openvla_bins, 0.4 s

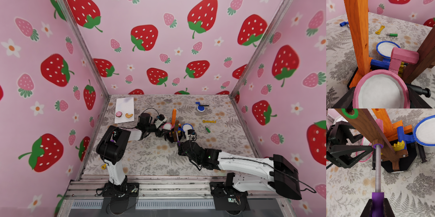R 100 218 797, -41 -12 90, 87 23 43, 15. L 26 131 914, 90 2 43, 31 66 -69, 70. Camera 886, -1 -63 -78

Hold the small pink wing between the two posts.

128 128 128 128 128 128 80 128 128 128 128 128 128 219
